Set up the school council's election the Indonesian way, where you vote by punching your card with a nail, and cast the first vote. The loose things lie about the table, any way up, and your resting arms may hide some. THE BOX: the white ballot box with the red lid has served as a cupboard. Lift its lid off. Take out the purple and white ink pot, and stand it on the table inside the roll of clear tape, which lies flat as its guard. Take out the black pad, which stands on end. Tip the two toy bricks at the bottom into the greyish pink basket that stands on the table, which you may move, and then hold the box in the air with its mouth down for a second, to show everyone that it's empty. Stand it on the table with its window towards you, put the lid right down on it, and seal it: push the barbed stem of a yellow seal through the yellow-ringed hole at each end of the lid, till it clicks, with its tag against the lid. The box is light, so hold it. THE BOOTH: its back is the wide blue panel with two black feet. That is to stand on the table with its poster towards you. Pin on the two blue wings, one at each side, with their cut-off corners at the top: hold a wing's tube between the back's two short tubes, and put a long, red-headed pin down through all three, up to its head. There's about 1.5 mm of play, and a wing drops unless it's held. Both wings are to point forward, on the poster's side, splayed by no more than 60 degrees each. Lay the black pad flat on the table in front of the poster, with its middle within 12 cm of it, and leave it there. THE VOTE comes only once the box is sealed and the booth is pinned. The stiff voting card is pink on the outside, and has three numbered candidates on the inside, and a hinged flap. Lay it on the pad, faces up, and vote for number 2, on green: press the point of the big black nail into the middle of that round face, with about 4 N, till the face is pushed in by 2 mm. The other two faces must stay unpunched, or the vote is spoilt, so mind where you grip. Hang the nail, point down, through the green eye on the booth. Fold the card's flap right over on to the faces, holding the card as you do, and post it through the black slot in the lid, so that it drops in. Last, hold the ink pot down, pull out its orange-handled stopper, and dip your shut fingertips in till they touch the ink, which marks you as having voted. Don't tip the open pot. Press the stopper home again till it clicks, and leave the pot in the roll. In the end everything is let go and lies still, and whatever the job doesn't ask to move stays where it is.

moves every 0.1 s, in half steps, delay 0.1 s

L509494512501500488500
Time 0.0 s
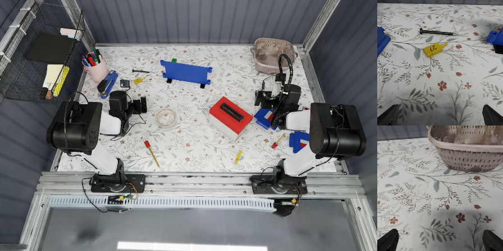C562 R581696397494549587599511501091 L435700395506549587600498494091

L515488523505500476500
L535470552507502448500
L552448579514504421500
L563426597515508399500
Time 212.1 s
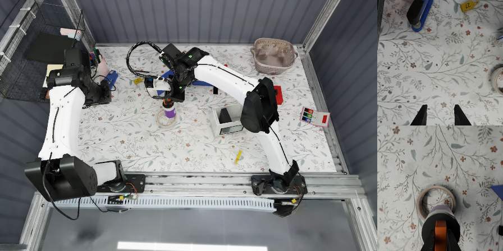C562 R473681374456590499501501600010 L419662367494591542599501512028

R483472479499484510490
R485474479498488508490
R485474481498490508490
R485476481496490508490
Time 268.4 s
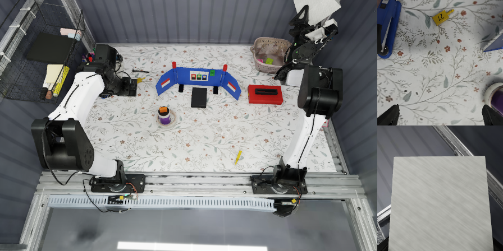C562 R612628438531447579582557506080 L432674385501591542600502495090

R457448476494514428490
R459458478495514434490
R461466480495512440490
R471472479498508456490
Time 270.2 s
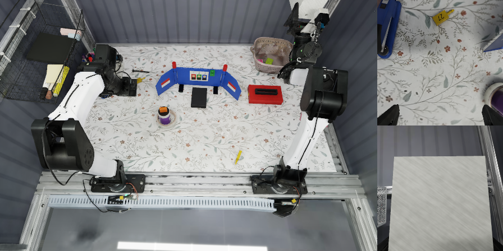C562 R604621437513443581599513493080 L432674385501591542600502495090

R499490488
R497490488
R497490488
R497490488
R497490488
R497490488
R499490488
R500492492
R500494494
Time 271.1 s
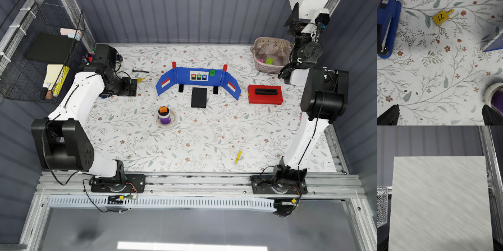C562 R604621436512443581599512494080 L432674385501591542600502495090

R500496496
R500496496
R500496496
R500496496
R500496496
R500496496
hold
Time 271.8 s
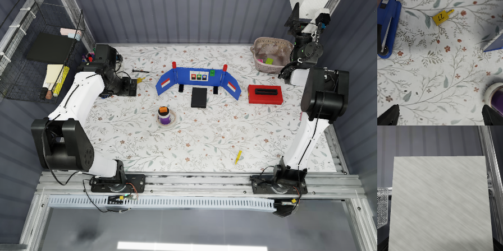C562 R604620436512442581599512494080 L432674385501591542600502495090

hold
hold
hold
hold
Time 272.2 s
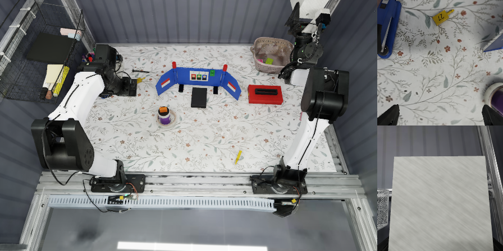C562 R604620435512442580599512494080 L432674385501591542600502495090

R497496484496496504490
R494488466492490506490
R486484425483478511490
R479480395477468517490
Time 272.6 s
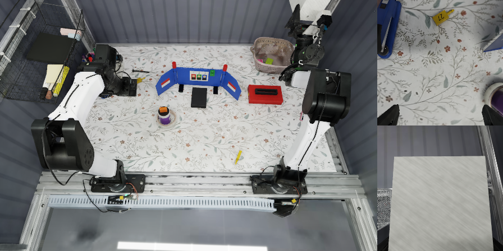C562 R604620431511444582599514497080 L432674385501591542600502495090

R463500394469462526490
R449522410464456532490
R430554460446448543490
R420580494431440552490
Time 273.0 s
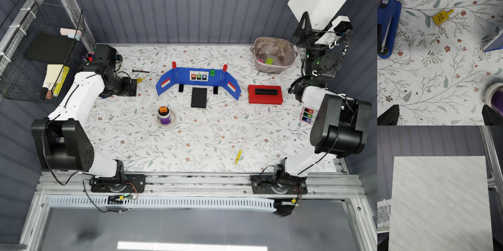C562 R599613410501452588596524512080 L432674385501591542600502495090

R407588529419438558490
R394596543411436565490
R382588538407438567490
R377572516405442569490
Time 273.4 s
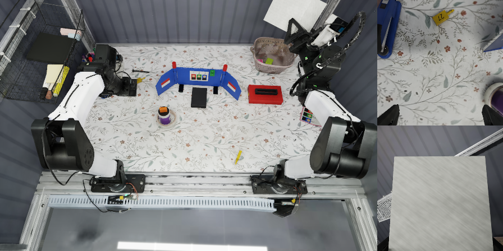C562 R586620410482480596580554526080 L432674385501591542600502495090

R375558480403450567490
R373548454401454567490
R376542424397460565490
R379540402393464562490
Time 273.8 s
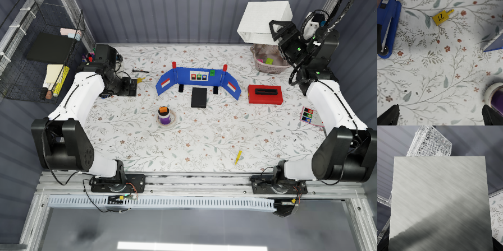C562 R568625408459511590552585513080 L432674385501591542600502495090

R388538378391468558490
R395532359389472556490
R408524343388476550490
R415516332390480546490
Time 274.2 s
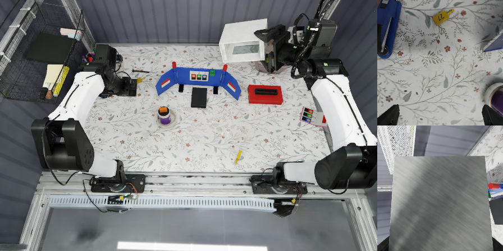C562 R551626392439536570526593476080 L432674385501591542600502495090

R429506323392484540490
R439502317392486536490
R449508326395490529490
R456516338397492525490
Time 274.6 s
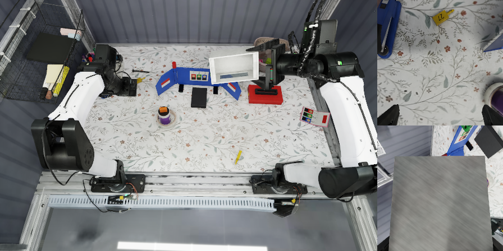C562 R541625368426549545513577437080 L432674385501591542600502495090

R460540378407494521490
R462552416417494516490
R460578466431496514490
R456602500436496511490
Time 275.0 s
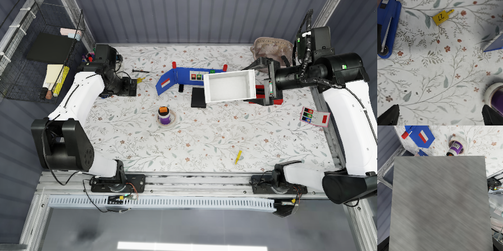C562 R536629352420555523508548413080 L432674385501591542600502495090

R453630524444496509490
R450640537452496510490
R451648527460498510490
R453646516464498510490
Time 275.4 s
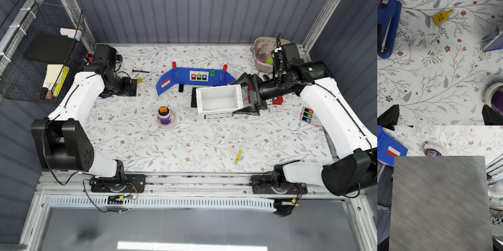C562 R531652354419558507507521403080 L432674385501591542600502495090

R458640500468498510490
R461632490470498510490
R469602484476496509490
R475572483480496509490
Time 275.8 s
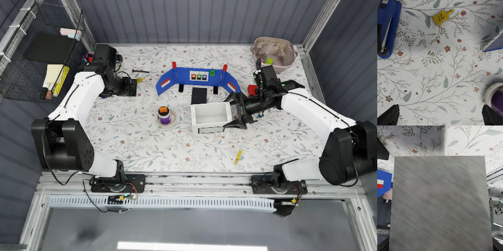C562 R527676353419558499505505400080 L432674385501591542600502495090

R480534491488496509490
R484514491490496509490
R485506489488494507490
R489508483486494505490
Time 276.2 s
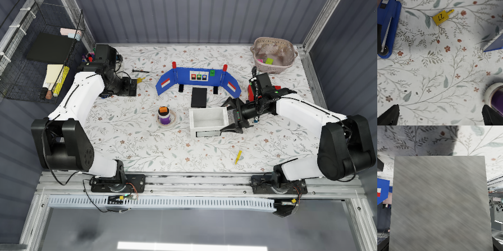C562 R525682354417556499504505400080 L432674385501591542600502495090

R491510480486494503490
R491512480484494503490
R491512478484494503490
R491512478484494503490
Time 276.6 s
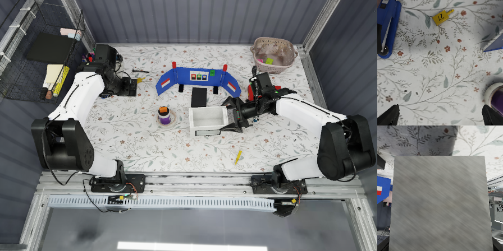C562 R525682354417556500504505400080 L432674385501591542600502495090

R493512478484494503490
R493512476484492503490
R493512476484492503490
R493514476484492503490
R493514476484494501490
R493514478484494501490
R493514478484494501490
R493514478484494501490
R493514478484494501490
R493514478484494501490
R493514478484494501490
R493514478484494501490
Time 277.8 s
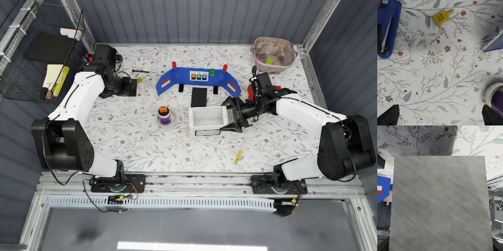C562 R525681354417555499504505400080 L432674385501591542600502495090

R495512480486494501490
R497506484490496501490
R499502488494496500490
R500500492
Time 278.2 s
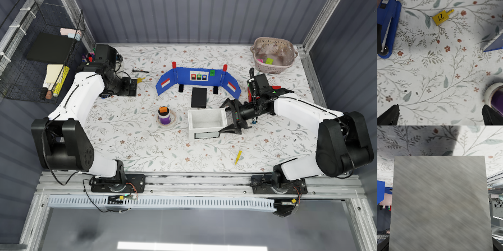C562 R524683353417555495506500400080 L432674385501591542600502495090

R500500492
R500500494
R500500496
R500500496
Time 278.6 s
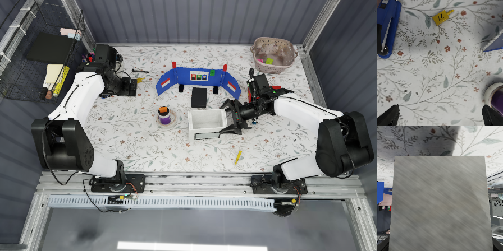C562 R524683352417555495506499400080 L432674385501591542600502495090

R500510496
R500518496
R500532496
R500536498
R498534500
R498526504
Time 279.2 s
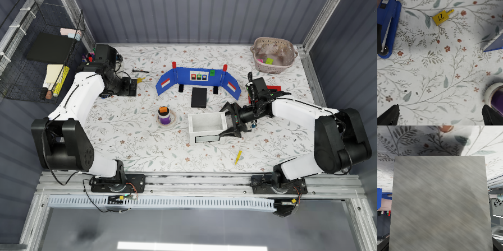C562 R524688351417555493506496400080 L432674385501591542600502495090

R496516504506498504490
R496514504506498504490
R498514504
R498516504
